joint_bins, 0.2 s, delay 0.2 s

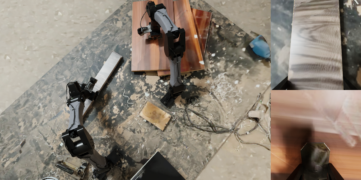R joints -27 130 113 -76 5 -78, 375 -521 69, -9 -3 -100, 77 -64 -5, 40. L joints -25 124 86 -27 27 45, 412 41 31, 14 -55 -82, -97 -24 -1, 76. Camera 61 -2 1062, 14 -14 -98, -72 -69 0

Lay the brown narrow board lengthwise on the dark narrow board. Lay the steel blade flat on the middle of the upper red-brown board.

128 127 127 128 128 128 78 128 128 128 128 128 128 167
